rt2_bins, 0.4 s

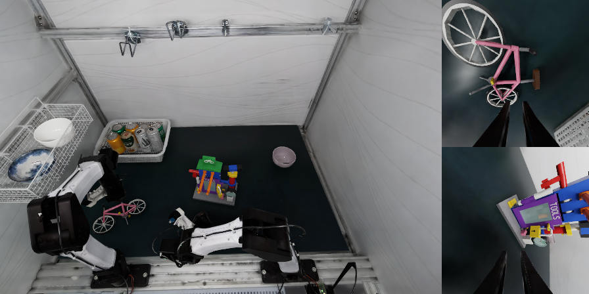R 183 13 88, 88 -10 -47, 36 -53 77, 21. L 271 364 85, -1 10 -99, 88 48 5, 18. Camera -138 -58 879, 65 -1 -76, -2 -100 -1

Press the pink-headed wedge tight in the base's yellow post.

0 155 87 94 72 137 138 240 127 144 121 128 133 137 204
